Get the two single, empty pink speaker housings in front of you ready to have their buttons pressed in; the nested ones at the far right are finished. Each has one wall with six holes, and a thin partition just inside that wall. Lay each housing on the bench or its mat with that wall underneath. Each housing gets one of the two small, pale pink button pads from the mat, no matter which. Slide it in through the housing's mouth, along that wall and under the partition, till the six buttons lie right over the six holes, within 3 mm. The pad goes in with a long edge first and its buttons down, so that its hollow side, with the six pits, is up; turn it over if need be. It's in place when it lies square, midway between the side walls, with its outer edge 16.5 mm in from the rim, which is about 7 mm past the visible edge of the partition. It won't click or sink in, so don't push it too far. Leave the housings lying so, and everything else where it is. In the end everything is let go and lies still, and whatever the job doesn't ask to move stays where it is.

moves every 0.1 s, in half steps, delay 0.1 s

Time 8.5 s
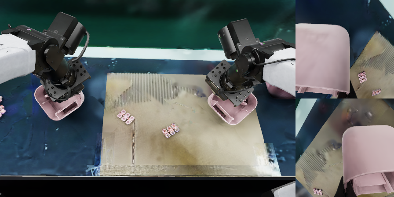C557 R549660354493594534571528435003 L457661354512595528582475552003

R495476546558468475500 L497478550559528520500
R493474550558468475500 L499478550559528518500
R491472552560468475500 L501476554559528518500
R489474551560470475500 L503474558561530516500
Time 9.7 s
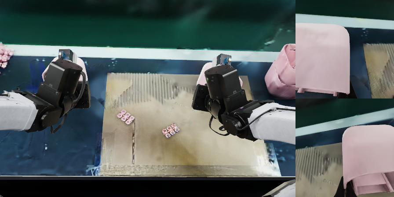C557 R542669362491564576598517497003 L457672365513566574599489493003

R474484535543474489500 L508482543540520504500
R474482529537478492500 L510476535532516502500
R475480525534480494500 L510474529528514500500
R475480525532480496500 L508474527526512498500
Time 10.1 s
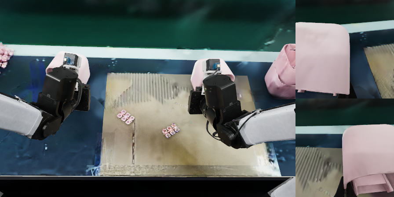C557 R539672366487554583599508511003 L457675369516558580598497482003

R479476519528484498500 L505472522524510495500
R481476515526484500500 L505470520522508495500
R481478515526484500500 L505470518520506495500
R481478517526486500500 L505470520518504493500
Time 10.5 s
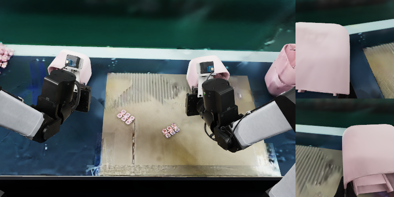C557 R537674368483548586598502519003 L457677370519554582597501477003

R483476515524488501500 L503468518518502493500
R487476511522490501500 L501468516516502493500
R489474509520492503500 L501468514516502493500
R492472508518494505500 L501468514514500493500
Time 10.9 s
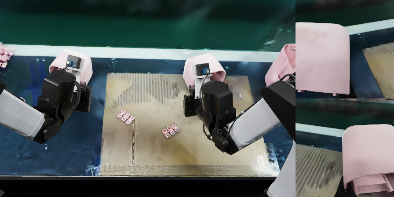C557 R535675369480545587597499523003 L457677371520553582597501476003

R494472506516496505500 L501468516514500493500
R496470506514496505500 L501468516514500493500
R498470506514496505500 L503470514512500495500
R498472506514496505500 L503476510510500495500
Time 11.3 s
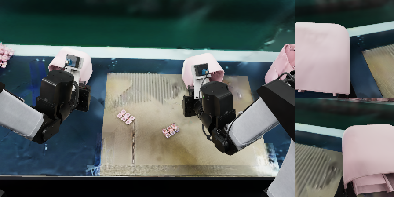C557 R535675369479544587597499524003 L457675371521551584597500476003

R498472506514498505500 L504482506506500496500
R496472508514500505500 L502486504
R497472510512500505500 L500492502
R499478510510502505500 L500494500
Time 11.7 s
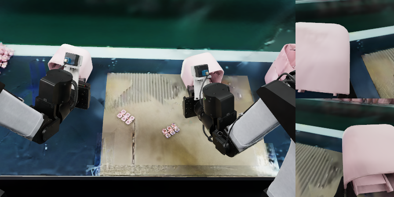C557 R534674369477542588596499526003 L458674372521548585597499476003

R502486506 L500494500
R500492504 L500494500
hold
hold
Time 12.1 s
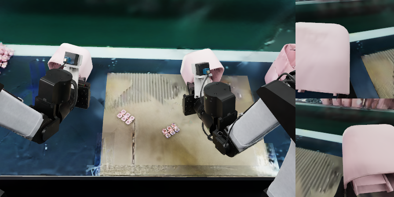C557 R533672370476538589596500526003 L458673373522547586597499476003

hold
L500504498
L500504498
L500504498
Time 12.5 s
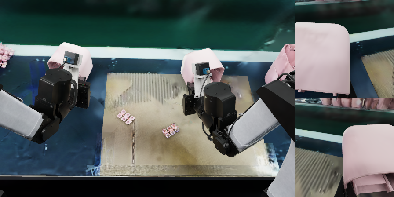C557 R534671370476538589597499526003 L458672373522547586597499476003

L500504498
L500504498
L500504500
R502512500496500500500 L500514498496500502500
R502522498494500498500 L498522496494500504500
R500526498492500498500 L498526496494500504500
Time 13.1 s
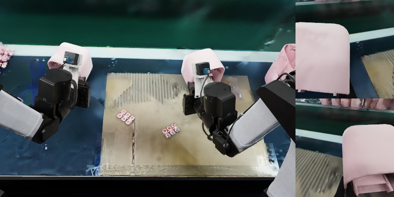C557 R534672370477539589597499526003 L458672373522547586597499476003

R500524500492500498500 L498530496492500504500
R500514502 L498530496492500504500
R498508502 L498526496494500504500
R498506504 L498520498
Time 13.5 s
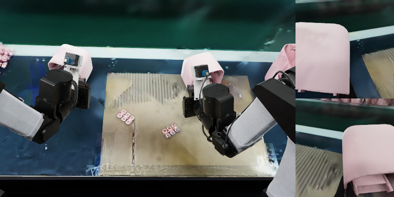C557 R534675369477541588597498526003 L457674372521548585597500476003

R498506504 L500520498
R498506504498500500517 L500518498496500502516
R498504502498500500517 L500518498496500502516
R503490476500496500513 L497498478500504500512
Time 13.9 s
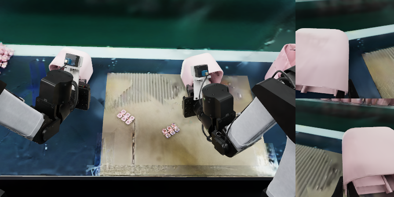C557 R534675370477541588597499526013 L457675372521549585597500476012

R509482446500494502500 L496480458504506498500
R503482418496488500514 L508476440504512496511
R487480409494482500513 L525468441508518496510
R482494431492484500507 L533476458506518496505
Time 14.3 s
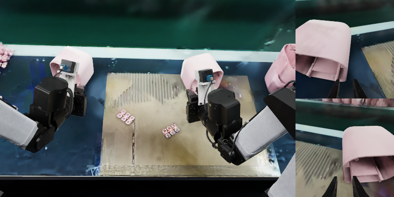C557 R534670361473539588596499529033 L457673365524548585596499473028

R480520427484482495519 L545494457502522498517
R479538419478480493519 L555504455500526500518
R475540412477478491510 L559506451500528500509
R473536412476478493510 L565510450500532500513
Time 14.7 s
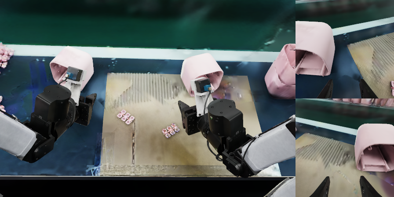C557 R531670353466542584593499537052 L463673359533547582593499464045

R477536416477478491510 L565514450500532502513
R485542421477482491505 L561516454500530502507
R492542431477486489500 L555518457500528502505
R497540444479488491500 L544516463500524502500
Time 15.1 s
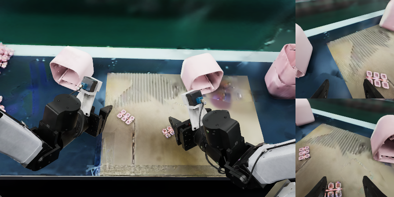C557 R524672341457549576587501549062 L474674352546547576586499449059

R503534452483492491500 L538514466500520502500
R504530458486492493500 L532510470500518502500
R506526466488494493500 L521508477500512502500
R510524473490496493500 L517510479500512502500
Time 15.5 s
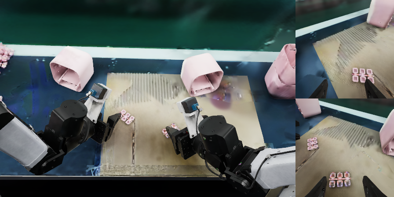C557 R523674337455553572585501552062 L479675349552546572582499442062

R507520476490498495500 L515512481498510504500
R505518476492496496500 L515514479498512504500
R507518478492498496500 L517512479498512504500
R507516480494498496500 L515512479498510504500
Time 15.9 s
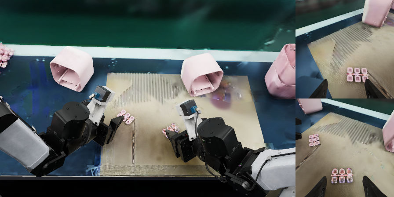C557 R523675335455555570585502553062 L481676347554547570580499440062

R509514483494498496500 L515510481500510502500
R511514485494498496500 L513510483500510502500
R511514487494500496500 L509510486500508502500
R511514487494500496500 L507508488498506502500
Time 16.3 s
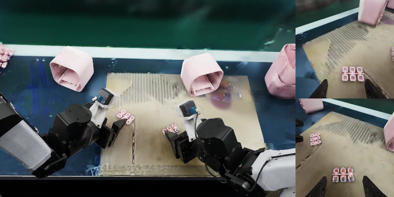C557 R522675335455555570584502554062 L483677346556547569578499437062

R509512488 L505506488
R507508490 L503508488
R502504494 L503508488
L503508490
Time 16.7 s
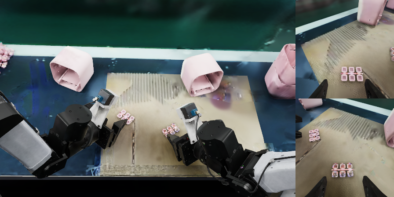C557 R524676333455558569584501554062 L483677345556546568577499437062

L503506490
L500506494
L498506496
L498506498
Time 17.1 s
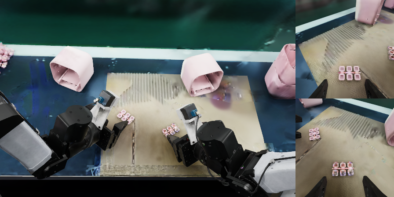C557 R524677333456558568584501554062 L484677345557547567576499435062

L498504498
L498504500
L498504500
hold
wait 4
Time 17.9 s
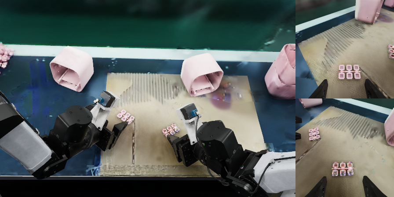C557 R524677333456558568584501553062 L484677344557548567576499435062

R494512506496498496500 L508510502500500502500
R487524509492498492500 L518520505498502504500
R483530513491498489500 L523522509498502504500
R477524517492498492500 L529510518500502500500
R481512515 L523502517
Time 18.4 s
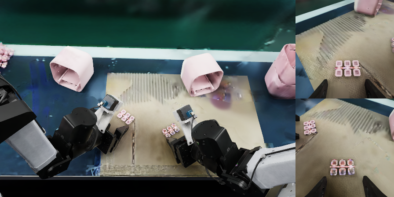C557 R523681333459563566585499553062 L485682344556552564575500434062

R485508513498498498500 L517500515502500500500
R487502509 L512500509
R489502509 L508500506
R492502506 L506500504
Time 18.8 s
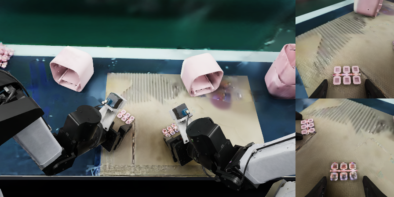C557 R522682334460565565584499553062 L487683345557552564575500434062

R492502506 L506500504
R492502504 L506500504
R494502506 L506500504
R496502504498498498495 L504500504500500500495
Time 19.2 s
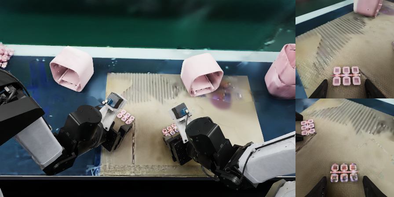C557 R522682335460564565584499553062 L487683346557551564575500434062

R496502502498498498495 L502500502500500500495
R498502498498498498492 L500500502500498500492
R500504498498500498492 L500500500500498500492
R502504498498500498492 L500500500500500500492
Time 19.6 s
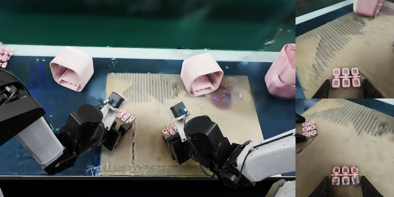C557 R521682335459565565584499554053 L488683346557552564575500434054

R502502498500500498492 L500500500500500500492
R502502500500500500492 L500500500500500498492
R502502498500500500492 L500500500500500498492
R502502500500500500492 L500500500500500500492
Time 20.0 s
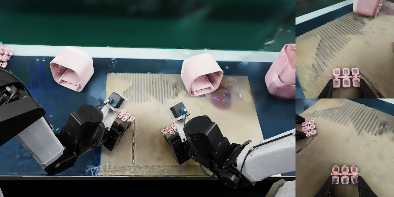C557 R521683335459565564584499554043 L488683346557551564575500434044

R502502498500500500495 L498500500500500500495
R502502498500500500495 L498500500500500500495
R514484509504504504506 L484484507502496496506
R525466520508506508500 L469466512504490494500
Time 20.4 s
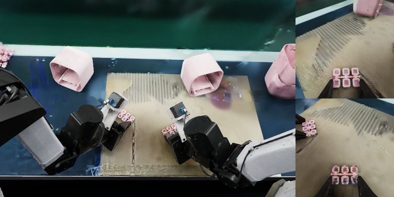C557 R521683335459565564584499554043 L488683346557551565575500434043

R548462537508512508500 L443462519504484494500
R559464550508516506500 L424458528504478494500
R556480543504514502500 L426466530502478496500
R554492539500512500500 L424478526500480498500
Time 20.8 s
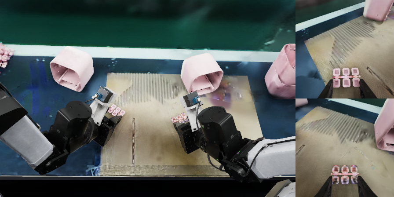C557 R529678342463561570589500546043 L479679349552550570580500440043

R551492545500510500500 L421484521500480500500
R555490553502512500500 L415488521498480500500
R547490555504508500500 L415492521500480500500
R541496551504506500500 L416492523502482500500
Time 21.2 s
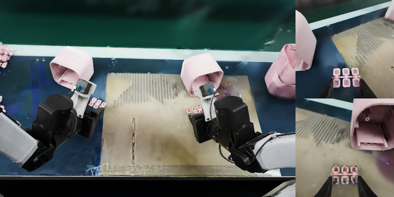C557 R540678349472563573593500536043 L466677354541551576588500452043

R535494548504504502500 L423496521502484500500
R525488544508502502500 L433494522504488498500
R516482541510500505500 L447492523508492498500
R508482533510498505500 L459492520508496498500
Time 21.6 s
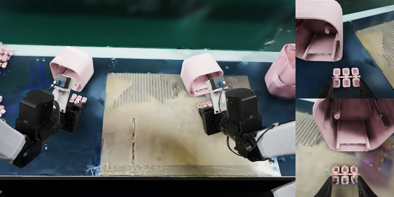C557 R547681355477565573595499531043 L452679357531553579593500463043

R506484528508498504500 L469492516508498498500
R501482524508498502500 L483488511508500496500
R499482522508498502500 L487486511510500497500
R499482518508498502500 L487488511508500496500
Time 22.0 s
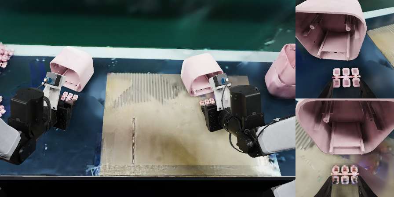C557 R549681357477564573595499531043 L447680360528553580594499467043

R501484516508500502500 L483490513508500498500
R501484516508500504500 L485488513508500498500
R501484518508500504500 L487488515510500499500
R499484516506500504500 L493484514510502499500
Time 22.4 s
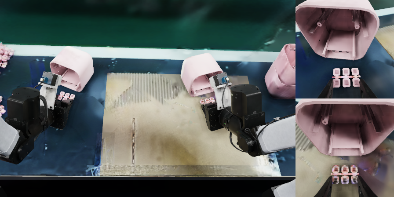C557 R550681358477564573595499531043 L444681361527553580595499469043

R497484516506500502500 L493484516510500499500
R495484514508498502500 L493480518510500499500
R497486512506498502500 L495482516510500499500
R497486510506500502500 L497480516510502499500
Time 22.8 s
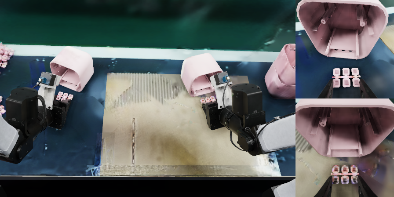C557 R550680359476564574595499531043 L442682361526553581595499469043

R497486510506500502500 L501478514510502497500
R497486510506500502500 L501476514512502497500
R497488510 L501476514512502497500
R498490508 L501478514510502499500
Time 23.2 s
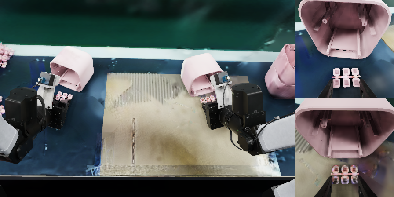C557 R550680359476562574595499532043 L442682361527552581595499469043

R500494506 L501482510508502498500
L502486508506502498500
L502488506
L502492504
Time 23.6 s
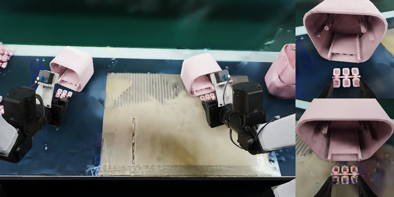C557 R550679360476561575595499532043 L442680362527550582595499469043

L502496502
hold
hold
hold
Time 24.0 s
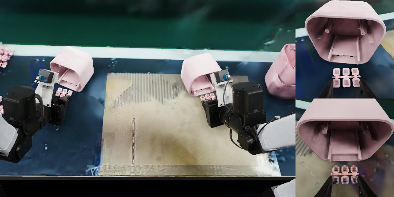C557 R549679360475561575595499532043 L442680363528549583595500468043

hold
L500500500498508502500
L500500498494516504500
L500502498492520506500
L504508492490522505500
L507518484488518505500
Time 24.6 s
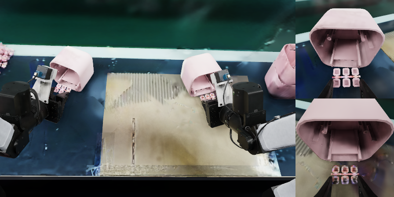C557 R549679360475561575595499532043 L442677365532548582593501463043

L507522480486514503500
L505520488488508501500
R498500500 L502516496492504502500
R496502506 L500516508494502502500
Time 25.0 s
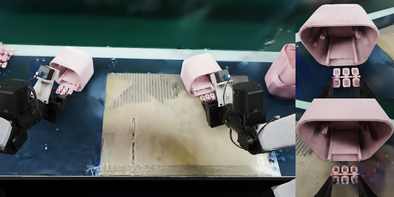C557 R549679360475561575595499532043 L443678364536550578591501458043

R493504512 L497520512492500502500
R491508517496500500500 L499524514490500501500
R491506517 L499526512490500501500
R491504516 L500528506490500501500
